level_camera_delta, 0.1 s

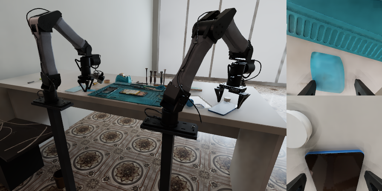R 424 299 713, -5 100 -2, 60 1 -80, 92. L -358 303 952, -3 100 -4, -5 -4 -100, 59. Camera 316, 0 34 94, 100 0 0

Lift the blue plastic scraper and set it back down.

R503506502503498496500 L508508508504499497499
